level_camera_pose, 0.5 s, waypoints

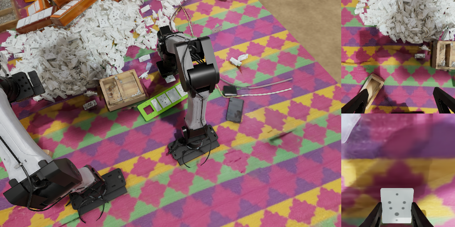R -4 826 576, -5 99 11, 93 1 37, 42. L -426 555 322, -21 89 41, 90 0 45, 95. Camera 864, 0 91 42, 100 -1 0
R499706394495599511593501537042 L393639331479589541590500545095

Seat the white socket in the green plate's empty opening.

R497693390494599512592500539028
